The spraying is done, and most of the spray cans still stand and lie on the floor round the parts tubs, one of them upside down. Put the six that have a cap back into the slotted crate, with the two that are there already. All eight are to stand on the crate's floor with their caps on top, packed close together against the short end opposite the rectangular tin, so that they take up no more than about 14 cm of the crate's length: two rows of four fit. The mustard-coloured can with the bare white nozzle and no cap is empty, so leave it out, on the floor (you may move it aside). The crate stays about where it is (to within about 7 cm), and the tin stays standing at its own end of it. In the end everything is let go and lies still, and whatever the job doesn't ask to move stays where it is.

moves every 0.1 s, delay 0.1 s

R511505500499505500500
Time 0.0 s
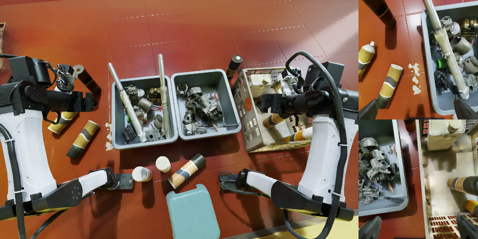C569 R589630317499589545600502499092 L411631318501590543600500499092

R522510500497509500500
R535511499497515500500
R542510500498518500500
R534506500499514499500
R534506499499514499500
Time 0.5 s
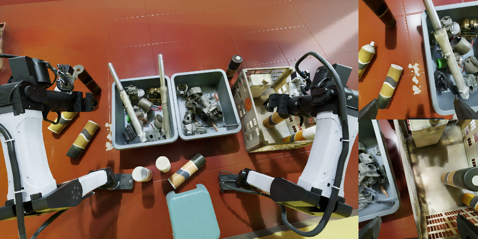C569 R599634317504591542599503485092 L411631318501590543600500499092

R538507499499516498500
R536507498499515498500
R537507498499516498500
R539506498500516498500
R537505498500515498500
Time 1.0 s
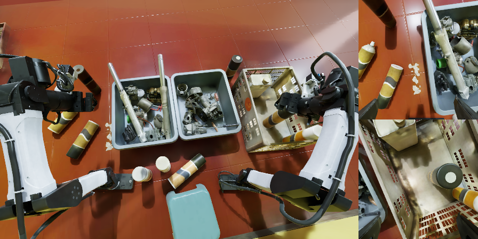C569 R612636317513591539594501467092 L411631318501590543600500499092

R532508498499513499500
R527509499500511499500
R523509500500509499500
R519509498499508500500
R516508499499507500500
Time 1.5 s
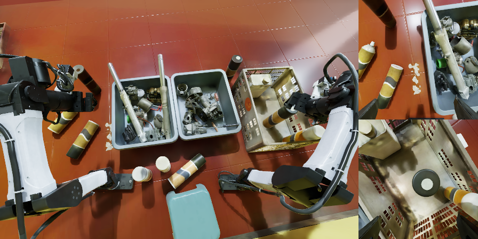C569 R623640317519591537588501453092 L411631318501590543600500499092

R513506499499505499500
R510506501500504499500
R508506502
R507507503
R507508503500502499500
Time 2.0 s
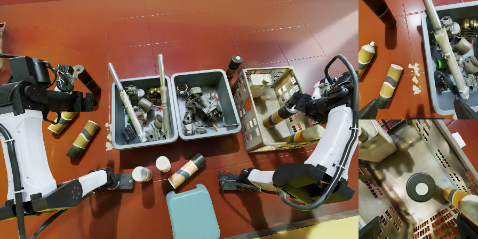C569 R625642318520591536587501451092 L411631318501590543600500499092

R507508503
R505506502
R504503501
R504501500
R504501500
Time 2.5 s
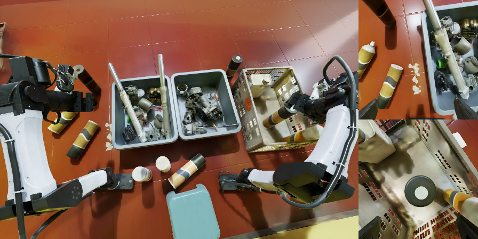C569 R626644319521591537587500450092 L411631318501590543600500499092

R504501500
R504501500
R504501500
R504501500
R503501500
R503501500
R502501500
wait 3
R502508503500500499500
R503517507500499499500
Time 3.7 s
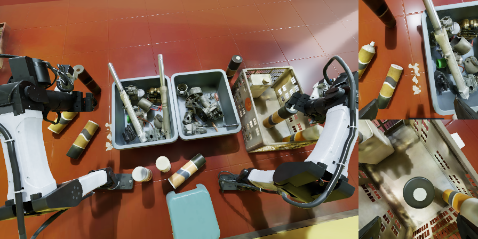C569 R627644319522591536586500450092 L411631318501590543600500499092

R503526508
R503530510
R503528509
R502525508
R502519507
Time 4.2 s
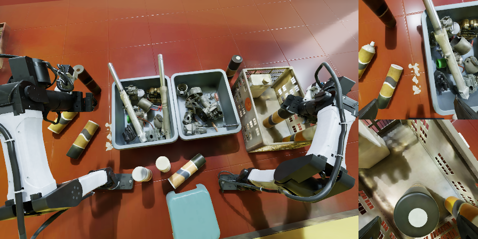C569 R630655323523590537586499449092 L411631318501590543600500499092

R501517507
R500511505
R498505502
R498501502500499500460
R498499502500499500460
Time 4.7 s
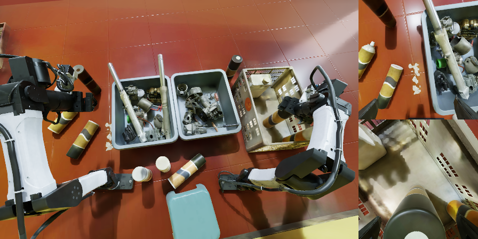C569 R631661324522591536586499449082 L411631318501590543600500499092

R498499502500499500460
R498499501500499500460
R498499502500499500460
R497500502500499500460
R499479504503499499490
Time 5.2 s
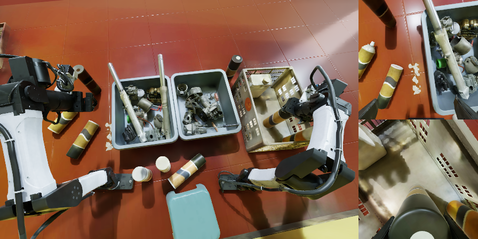C569 R631661325522591536586499449056 L411631318501590543600500499092

R501459506505499497490
R501446493506505496490
R504436483510510494490
R499451472508513495490
R499462469507513495490
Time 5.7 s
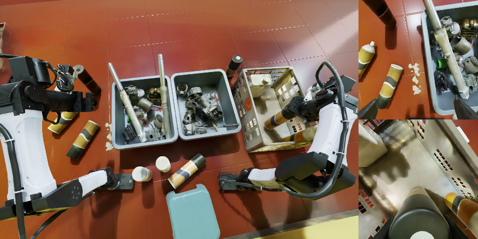C569 R630653320522592533584500445056 L411631318501590543600500499092

R498472474506511495490
R496484476503509498490
R497490483502506499490
R500493488503504498490
R501494491503502498490
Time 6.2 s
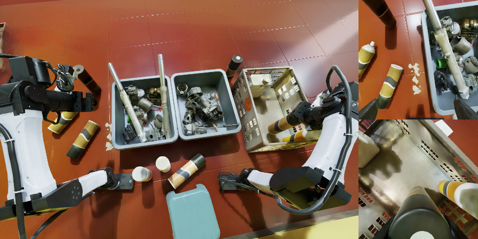C569 R629649311527591531576500435056 L411631318501590543600500499092

R501493492503501497490
R502492494503500497490
R501491495504499497490
R502491495504499497490
R501492496504498497490
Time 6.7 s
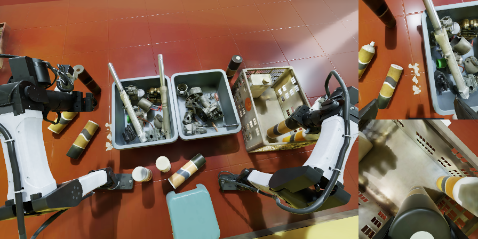C569 R630653308526592528574499433056 L411631318501590543600500499092

R500489497504497497490
R499487499504497497490
R498485500505497496490
R498485501505498496490
R498485501505498497490
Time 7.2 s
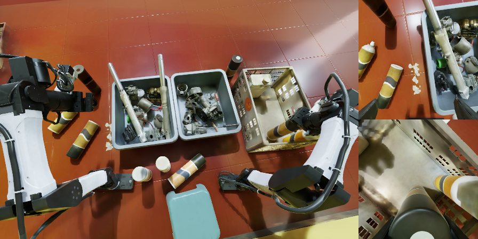C569 R631655307526593527575499433056 L411631318501590543600500499092

R498484501505498497490
R498484501505498497490
R498484501505498497490
R498484501505498497490
R498484501505498497490
R499486501505498497490
R499489502504498498490
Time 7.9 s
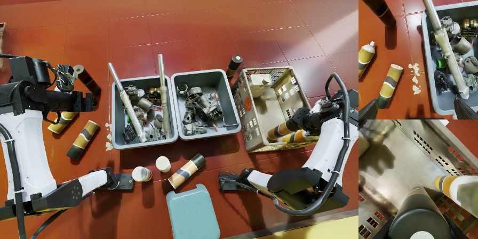C569 R630652307528592529575499434056 L411631318501590543600500499092

R500493503
R500496503
R501496503
R501496503
R501496503
R501496503
R501496503
R501496503
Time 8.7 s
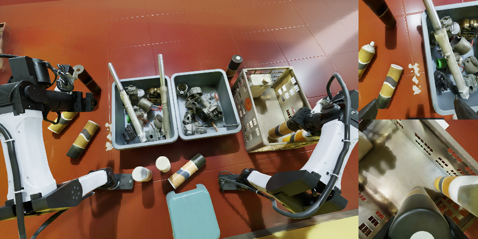C569 R630652307527591530576499435056 L411631318501590543600500499092

R501496502
R501496502
R501496502
R501496502
R501496502
R501496502
R502501496500497499490
R502507491499494500490
R503509488498492500490
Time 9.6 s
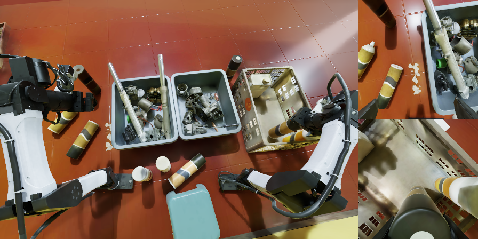C569 R631651307528591532577499436056 L411631318501590543600500499092

R501511486498491500490
R501515484498492501490
R502517482498494501490
R501521483498495502490
R500523484498496503490
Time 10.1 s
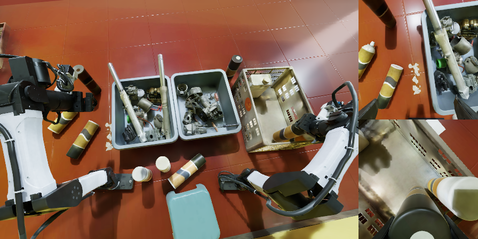C569 R635652301528590534580498440056 L411631318501590543600500499092

R498524488498497503490
R496522492498497503490
R494521495498498503490
R494521495499498503490
R494518495499499503490
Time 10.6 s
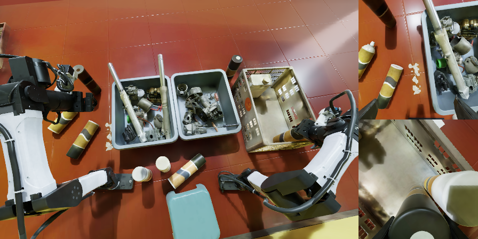C569 R636658298527590534581497442056 L411631318501590543600500499092

R494514495498499503490
R494511497499499503514
R494510497499499503510
R494510497499500503508
R493512496497500504500
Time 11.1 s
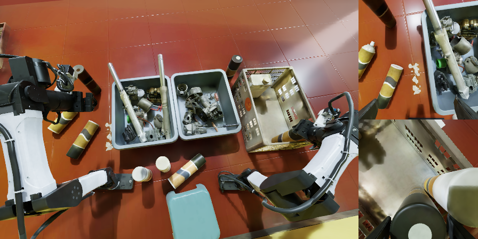C569 R636658298528589535582497443066 L411631318501590543600500499092

R494514496497500504500
R494514496497500504500
R493503493497500505500
R492492491496500505500
R488478496497499505504
R487469504498497503500
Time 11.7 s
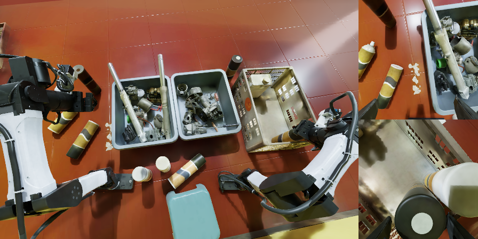C569 R635655296526590534582498442067 L411631318501590543600500499092

R481477517500494503518
R478489529501491503516
R474499535500490505508
R473505537500490506500
R474508538500491506500
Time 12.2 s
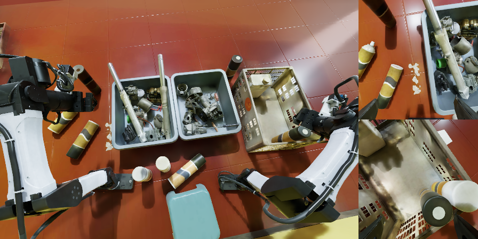C569 R628642305525588541588498452085 L411631318501590543600500499092

R475510539500491505500
R483510528499495505500
R482511528499495505500
R480511532499493504500
R475512539500491503500
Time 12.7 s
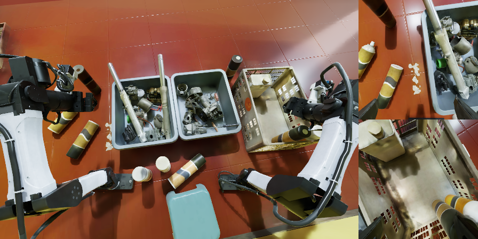C569 R620641318519586548593500463085 L411631318501590543600500499092

R482514527498494504500
R481514526498495504500
R480513530499494503500
R474513538499491503500
R481515526497494503500
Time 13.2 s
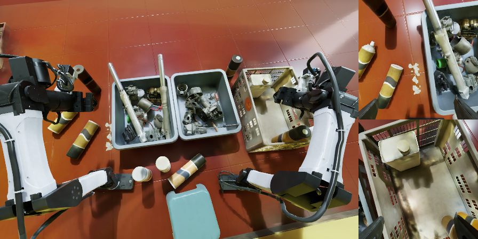C569 R612640331513583555597501475085 L411631318501590543600500499092

R481516526497494503500
R479514530499493502500
R474514538499491502500
R479517526497494503500
R479518526497493503500
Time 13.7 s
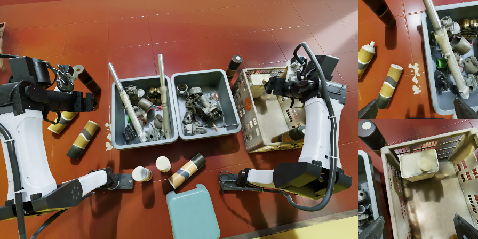C569 R605639344508580560599501486085 L411631318501590543600500499092

R477517530498492502500
R472517538499490501500
R477520526497492502500
R478520526497493502500
R476518530498492501500
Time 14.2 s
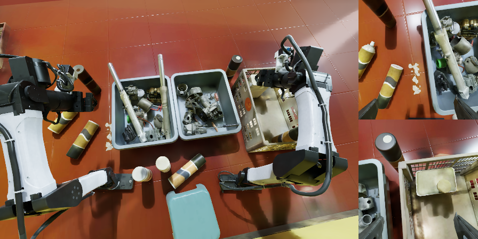C569 R598640355502577563600501495085 L411631318501590543600500499092

R471519538499490501500
R476522526497492501500
R477524525497492501500
R476522529498491500500
R472523535499490500500
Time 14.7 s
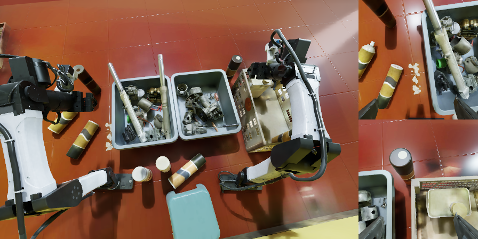C569 R591639367497573568600501504085 L411631318501590543600500499092

R476526526496492500500
R480529522495493500500
R484528521496494500500
R484528521497495500500
R484530518496495501500
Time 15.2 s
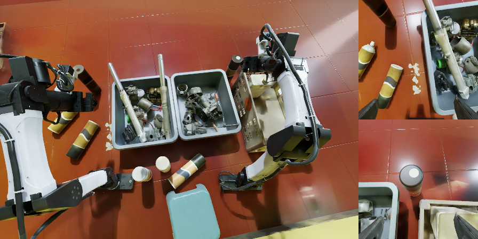C569 R585641378492571570599499512085 L411631318501590543600500499092

R485529515495496501500
R487527513495496501500
R488525509495497501500
R489523509496497500500
R490522510497498500500
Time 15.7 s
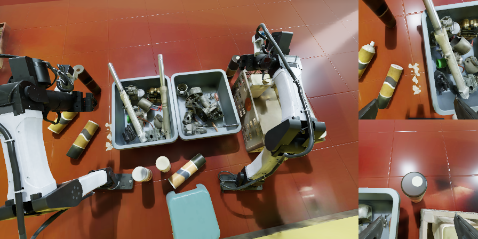C569 R583643382490570571599499514085 L411631318501590543600500499092

R491522511497498500500
R492524511496499500500
R492524509496499501500
R492524506495499501500
R492525504494499501500
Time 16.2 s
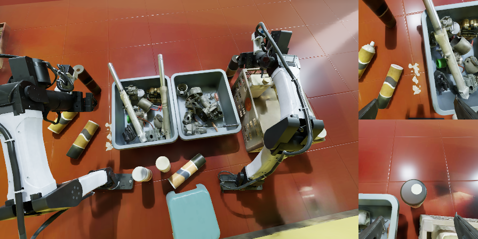C569 R583643386490567574599498515085 L411631318501590543600500499092

R492525503494499501500
R492526503494499501500
R492526502494499501500
R491526502493499501500
R492527502493499501500
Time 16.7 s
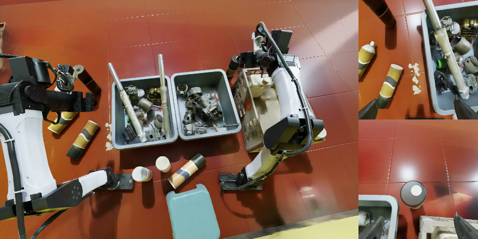C569 R583642386490566574599498515085 L411631318501590543600500499092

R492526502493499501500
R492527502493499501500
R491527501493499501500
R491527501493499501500
R492527501493499501500
R492527501493499501500
R492527501493499501500
R491527501493499501500
R492527501493499501500
R493524501494499501500
R494521500494500501500
R495520499495500501500
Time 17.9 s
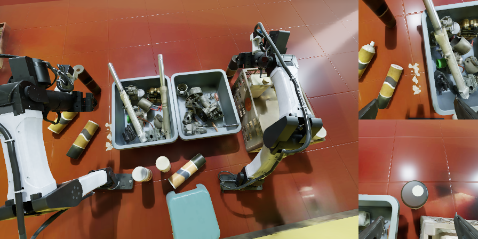C569 R582644387490567573599498515085 L411631318501590543600500499092

R495520500495500500500
R495520499495499500500
R495520499495499500500
R495520499495500501500
R495520499495500501500
R495520499495500501500
R492531498492499501500
R489542497490499501500
R488547510491499501500
R489548523494500500500
R493537522496501500500
R495528520
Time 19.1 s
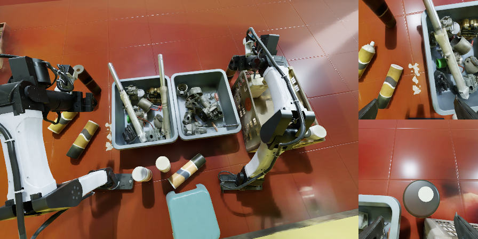C569 R578655390487571569598500518085 L411631318501590543600500499092

R497519520
R497518521
R497524518
R498521511498502499500
R499514506
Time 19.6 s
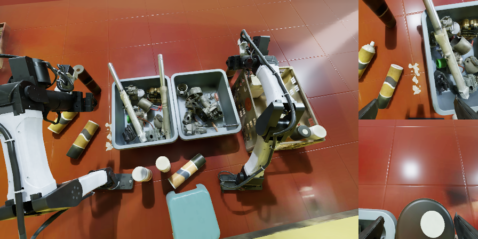C569 R577662398487571569598501518085 L411631318501590543600500499092

R500507503499502499460
R500507502498502499460
R500507502498502499460
R500507501498501500460
R499507501498501500460
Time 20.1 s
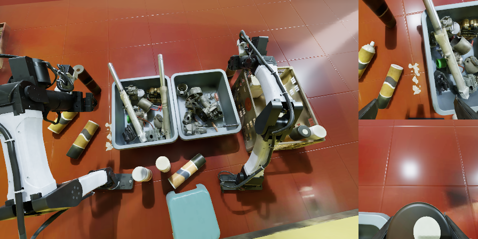C569 R577663399488571569598500518057 L411631318501590543600500499092

R499507501498501500460
R499492502500501500490 L509503496499502500492
R499477502501501500490 L518506493499504500492
R499463503504501500490 L524508489498505501500
R505452508507503499490 L528507486499506501490
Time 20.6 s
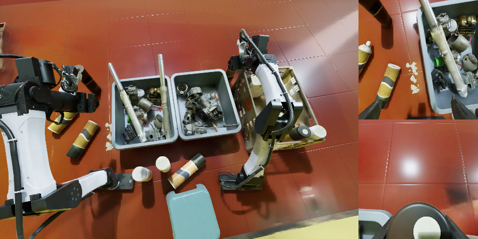C569 R577661398487573568598501518057 L415632317503591541600499495084

R511448509509504499490 L531507484499506502490
R516449510509505499490 L533509483499507502495
R514466508506505499490 L523506488499504501500
R514468504506506499490 L521506488500503501500
R516466499507507499490 L525508487499504501500
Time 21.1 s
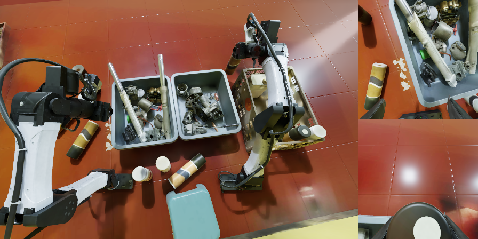C569 R577643400488566574599499517057 L429636311507592538599500483075

R518458497509509499490 L531510484499506501500
R518458497509508499490 L523507489500503501500
R519445492511509499490 L523507489500503501500
R519436487512509500490 L526508488500504501500
R520430483513510500490 L530509485500505501500
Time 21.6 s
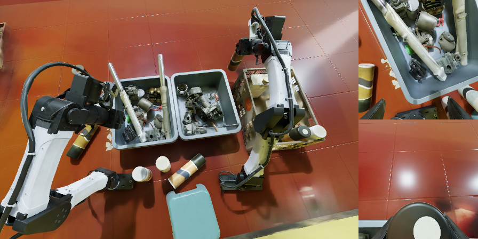C569 R580637400492563577599498511057 L442640305510594533596500471075

R518431483513509500490 L522507488501503501500
R518429478513510499490 L523509489500503501500
R518431473513511499490 L527511488500504501500
R520433469512512499490 L533514485499506501500
R518444473510510500490 L523512490499503502500
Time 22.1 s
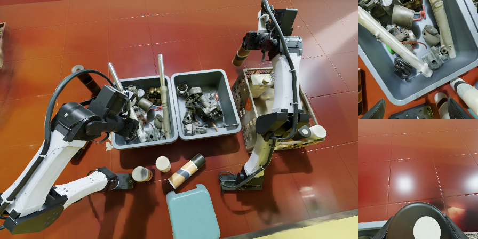C569 R583624397498558582600498504057 L454643300513594531592500461075

R520453467508511500490 L523512490499502502500
R521461462505511500490 L527513488499504502500
R522461457505513500490 L533515485499506502500
R519462465505511499490 L522512490499503502500
R519466461504511499490 L522512490499502502500
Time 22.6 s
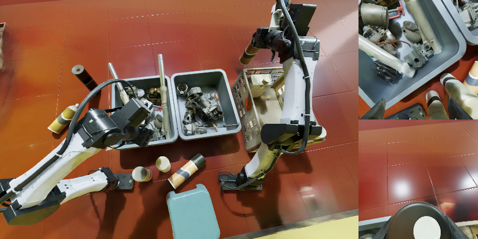C569 R587613387505554584600499495057 L467648294514595527587500451075

R520473457503511500490 L527512487500504502500
R522478450501512500490 L534515483499506502500
R519478460502510500490 L522512489500503502500
R519480460503510499490 L523509490501503500500
R519486457502511499490 L529506489501504499500
